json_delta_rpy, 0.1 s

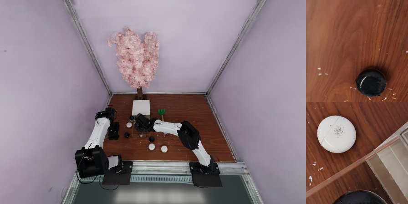R 296 190 79, 41 49 -76, 86 -48 16, 48. L 195 336 127, 0 -1 -100, 97 24 0, 70. Camera -116 50 876, 64 2 -77, 1 -100 -1

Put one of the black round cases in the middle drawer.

{"right": {"position": {"x": -0.3, "y": -0.2, "z": -2.7}, "grip": 0.43}, "left": {"rotation": {"roll": 0.2, "pitch": 0.0, "yaw": -0.1}, "grip": 0.81}}
